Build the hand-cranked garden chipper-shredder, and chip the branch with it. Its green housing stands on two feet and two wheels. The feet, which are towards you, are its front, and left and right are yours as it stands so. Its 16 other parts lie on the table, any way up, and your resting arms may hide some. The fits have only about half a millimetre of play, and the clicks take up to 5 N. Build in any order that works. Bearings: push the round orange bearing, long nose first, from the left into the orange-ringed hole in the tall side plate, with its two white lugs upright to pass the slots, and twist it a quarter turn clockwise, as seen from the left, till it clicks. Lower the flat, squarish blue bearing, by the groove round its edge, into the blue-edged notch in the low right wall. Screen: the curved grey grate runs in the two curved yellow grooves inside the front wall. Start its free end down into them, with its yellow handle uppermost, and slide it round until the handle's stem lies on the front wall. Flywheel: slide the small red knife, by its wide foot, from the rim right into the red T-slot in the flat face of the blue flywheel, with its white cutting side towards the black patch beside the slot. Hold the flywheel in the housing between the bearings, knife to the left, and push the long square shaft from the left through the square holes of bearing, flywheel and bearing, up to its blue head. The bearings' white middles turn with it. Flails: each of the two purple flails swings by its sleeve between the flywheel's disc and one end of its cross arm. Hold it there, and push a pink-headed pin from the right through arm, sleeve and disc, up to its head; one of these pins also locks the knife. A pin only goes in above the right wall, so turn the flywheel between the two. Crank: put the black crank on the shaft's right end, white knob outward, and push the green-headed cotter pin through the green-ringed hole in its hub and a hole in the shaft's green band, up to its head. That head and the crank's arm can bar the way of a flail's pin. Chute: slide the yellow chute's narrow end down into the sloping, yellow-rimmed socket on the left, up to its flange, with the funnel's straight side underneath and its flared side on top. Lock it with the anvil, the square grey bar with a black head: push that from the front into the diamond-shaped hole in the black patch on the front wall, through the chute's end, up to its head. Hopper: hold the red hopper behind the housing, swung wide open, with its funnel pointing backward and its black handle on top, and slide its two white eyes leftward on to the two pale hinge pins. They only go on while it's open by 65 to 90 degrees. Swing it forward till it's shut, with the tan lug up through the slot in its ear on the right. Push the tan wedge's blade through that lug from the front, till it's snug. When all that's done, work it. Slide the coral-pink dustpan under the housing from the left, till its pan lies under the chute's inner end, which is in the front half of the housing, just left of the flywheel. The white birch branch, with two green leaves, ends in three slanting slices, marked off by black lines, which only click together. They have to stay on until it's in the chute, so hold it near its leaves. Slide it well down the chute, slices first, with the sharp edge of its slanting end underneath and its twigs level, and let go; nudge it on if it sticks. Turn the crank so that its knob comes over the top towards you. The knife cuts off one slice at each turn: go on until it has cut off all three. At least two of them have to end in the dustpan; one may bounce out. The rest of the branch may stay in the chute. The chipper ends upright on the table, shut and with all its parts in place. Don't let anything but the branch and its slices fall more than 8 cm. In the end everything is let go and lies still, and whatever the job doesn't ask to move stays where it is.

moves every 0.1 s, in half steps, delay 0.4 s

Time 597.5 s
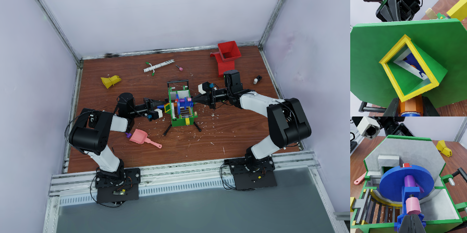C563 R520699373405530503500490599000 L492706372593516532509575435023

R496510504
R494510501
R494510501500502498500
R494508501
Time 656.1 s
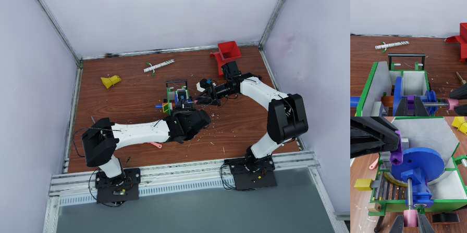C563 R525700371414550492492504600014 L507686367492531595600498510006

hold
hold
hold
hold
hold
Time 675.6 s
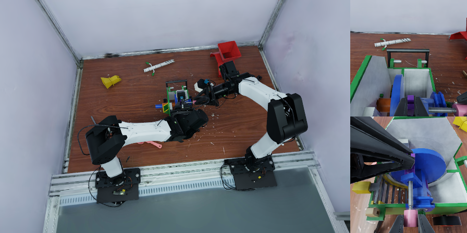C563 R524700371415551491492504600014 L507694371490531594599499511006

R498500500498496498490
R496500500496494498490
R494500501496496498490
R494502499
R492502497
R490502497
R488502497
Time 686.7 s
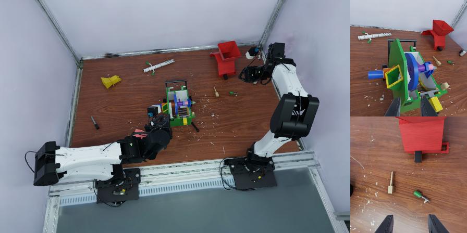C563 R586700408467582547594526521037 L492686348526530592595477480021

R563536538483544492500
R572540547481550492505
R576548543479556492505
R571552535477558492500
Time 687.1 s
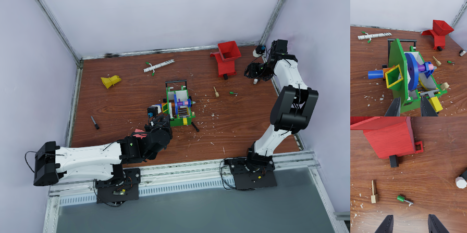C563 R593703412476585546597524505037 L492686348526530592595477480021

R568552530477558490500
R558554525477558490500
R552556523477558490500
R545560516477556490500
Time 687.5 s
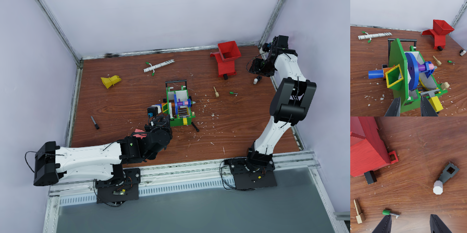C563 R603707420490589544597520483041 L492686348526530592595477480021

R537558511477554490500
R526548502481544492500
R516544499483538492505
R508540497483534492505
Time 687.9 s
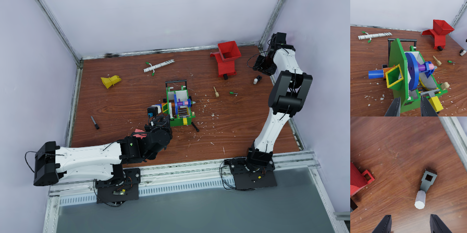C563 R612713426506593536588512454041 L492686348526530592595477480021

R504538498484528495500
R502540496486522495500
R503540490488514497500
R505538492490510497500
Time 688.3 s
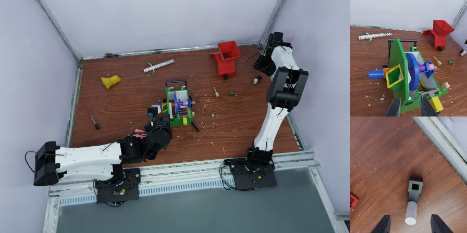C563 R616718428514595528579507439044 L492686348526530592595477480021

R504538496492508497500
R504540496492508497500
R504536496492506495500
R502532498494506495500
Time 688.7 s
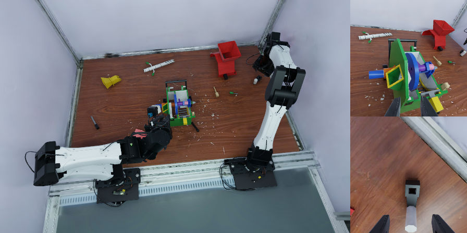C563 R617720428517596524573504432045 L492686348526530592595477480021

R502528498494504495500
R502528498494504497500
R502528496494504497500
R500528496494504497500
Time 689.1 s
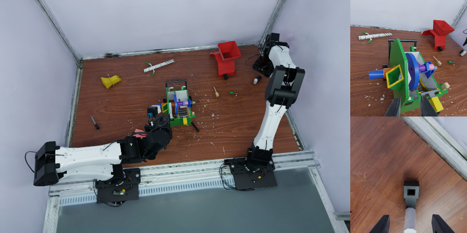C563 R618722428518596522573503431045 L492686348526530592595477480021

R500526496494504497500
R498518496
R496510498
R496504498
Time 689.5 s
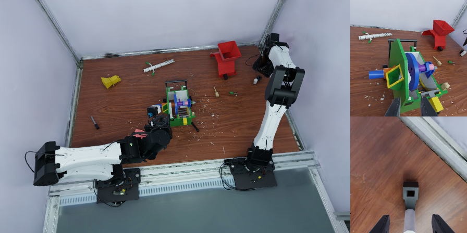C563 R618723428518596522572502431045 L492686348526530592595477480021

R496502498
hold
hold
hold
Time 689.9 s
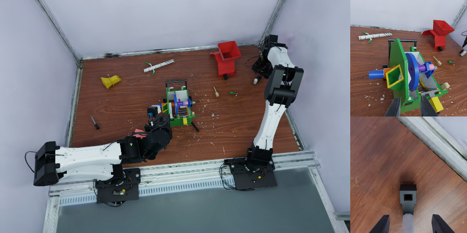C563 R618725428520596520571500429045 L492686348526530592595477480021

hold
R500514502
R498528504
R497534506500498502500
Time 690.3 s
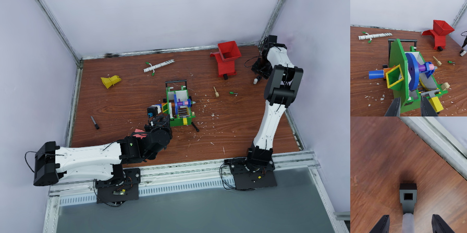C563 R618725428520596519571500429045 L492686348526530592595477480021

R499534508
R503528510
R503522508
R503516508
R503516506
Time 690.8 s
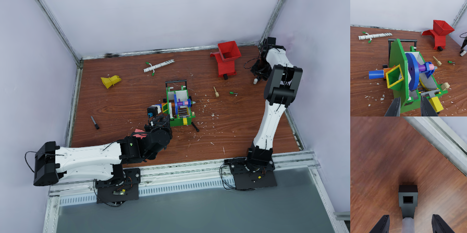C563 R618730428519596519571499430045 L492686348526530592595477480021

R503518506
R506520505
R506520505
R504516502
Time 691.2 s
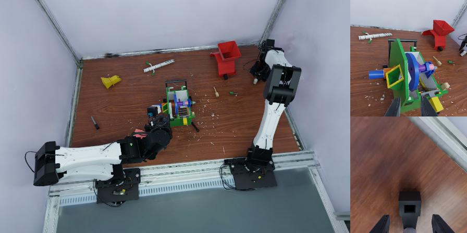C563 R618732429520596519571500430045 L492686348526530592595477480021

R502510502
R502506502
R502504502
R504504500
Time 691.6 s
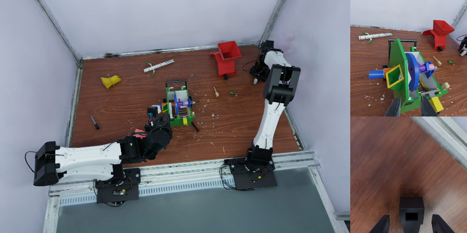C563 R618735429520596519571500430045 L492686348526530592595477480021

R504504500
hold
hold
hold
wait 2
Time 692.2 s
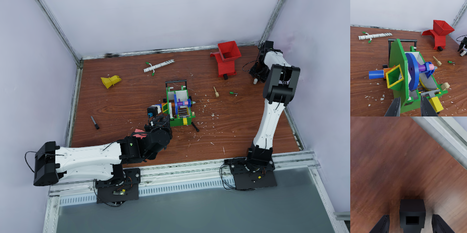C563 R618735430520596519571500430045 L492686348526530592595477480021

R502498500500500500460
R502498500500502500460
R502498500500502500475
R502498500500502500477
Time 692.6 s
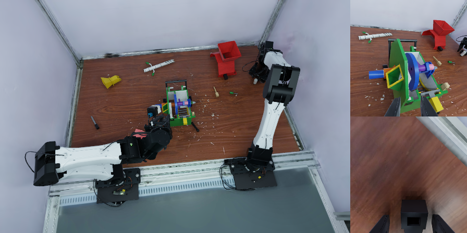C563 R618736430519596520572500430045 L492686348526530592595477480021

R502498500500502500477
R502498500500502500477
hold
hold
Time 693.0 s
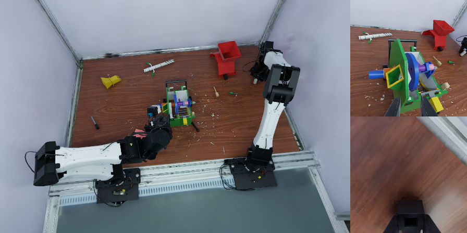C563 R618736430519596519572500430024 L492686348526530592595477480021

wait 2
R500476500 L495504506495502491500
R500454500 L489508511491502483500
R498452500504494500490 L483518514482506472500
R498456498508488501490 L477532514477508464500
R493458491516478501490 L477544512471514461506
R489444491526466502490 L481548508470516457506
R482428498538458503490 L483546507470520455506
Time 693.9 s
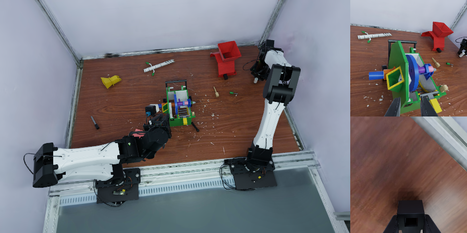C563 R618733431519596520572500430024 L490684349527530591593470482021

R481416514548454502490 L486546501470522455500
R474418518550452501490 L486544499470524453500
R467426515550450501490 L490542497470526453500
R461432509550448501490 L492542497470526453505
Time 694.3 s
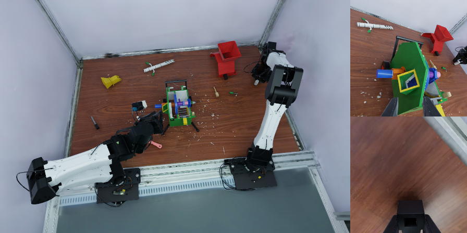C563 R618733426514597521577503436024 L483688353533533588586451486027

R455434504550448503490 L494540495470528451505
R454432502552448501490 L499538494470530449505
R450432501552448501490 L501532492473532447500
R444432497554448501490 L507524491477532446500
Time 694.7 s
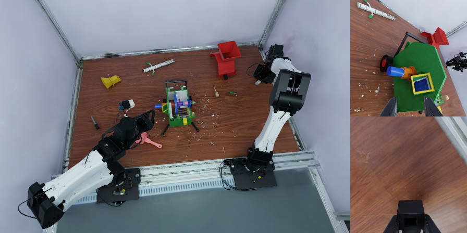C563 R614727423504591541588516456024 L473692356542535584570429494031

R440434495554448501490 L511522493477532446500
R437436490554448501490 L516520495477532446505
R433436486554448501490 L516514499479530446505
R431438484554448501490 L522506502483528446505
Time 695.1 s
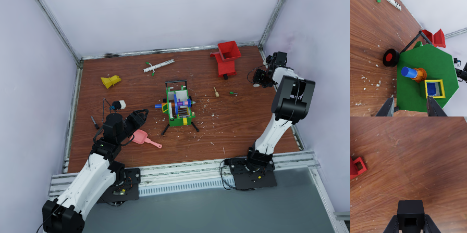C563 R608723419490583555594525479024 L467698359552536577552415504035

R428438479554448501490 L524500504485526446500
R424440477556446501490 L532494507487524447500
R420442473556446501490 L535490509489520447500
R419444469556446501490 L537484507492516453500
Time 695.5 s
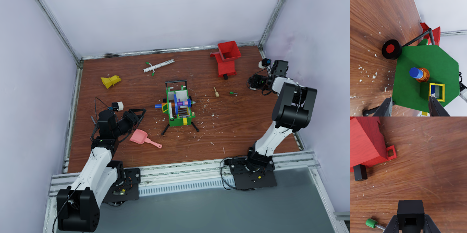C563 R600721413475572564595530503024 L466704361565533568530406517041

R419444467556446501490 L537476507498514460500
R417444464556446501490 L541472510503512470500
R415444462556446501490 L541478510506510480500
R415446458556446503490 L530480503507508487500
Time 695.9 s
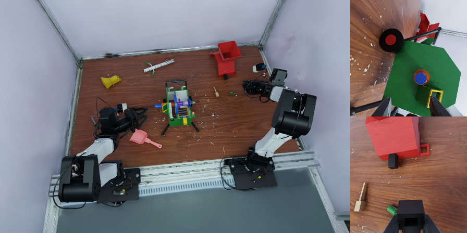C563 R590719407458560568591531528024 L469709365575526561508405530042

R412448456556446503490 L514482503509504493500
R410452454556446503490 L502484502509502495500
R410452452556446503490 L502490500506502497500
R412454452558446503490 L516496505
